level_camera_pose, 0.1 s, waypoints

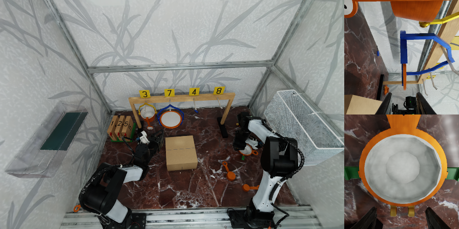R 388 825 442, 1 100 0, -44 0 -90, 63. L -82 693 453, 45 1 89, 2 -100 1, 33. Camera 869, -2 76 65, 100 3 0
R597706360501600500456500410063 L480673363545501589502400501033

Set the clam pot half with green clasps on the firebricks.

R597709360501600501457501410064 L479673363545501589501400501034
